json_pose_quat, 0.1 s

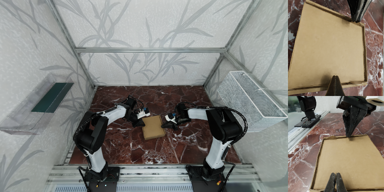R 270 -78 73, -22 92 -32, 98 20 -9, 0. L 282 61 70, -14 -66 -73, -89 -24 39, 0. Camera -49 60 798, 64 0 -77, -1 -100 0
{"right": {"position": [0.270, -0.078, 0.073], "rotation": [0.474, -0.535, -0.611, -0.340], "gripper": 0.000}, "left": {"position": [0.282, 0.061, 0.070], "rotation": [0.339, 0.777, -0.514, 0.134], "gripper": 0.000}}

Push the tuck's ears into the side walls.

{"right": {"position": [0.278, -0.079, 0.087], "rotation": [0.443, -0.524, -0.631, -0.362]}, "left": {"position": [0.278, 0.050, 0.096], "rotation": [0.350, 0.718, -0.534, 0.279]}}
